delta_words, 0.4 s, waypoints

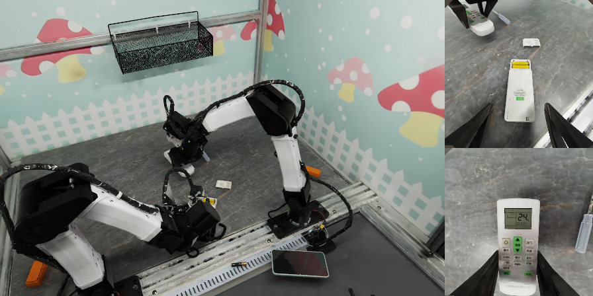R -156 699 782, -34 89 30, 76 8 64, 53. L -77 713 538, 14 62 77, 98 0 -18, 77. Camera 759, -1 63 78, 100 1 0

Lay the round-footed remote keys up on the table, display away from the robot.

R right 13 down 22 away 8 tipnear 4 cw 14 tipright 8 close 11 L right 1 up 9 away 5 tipaway 3 ccw 1 close 1
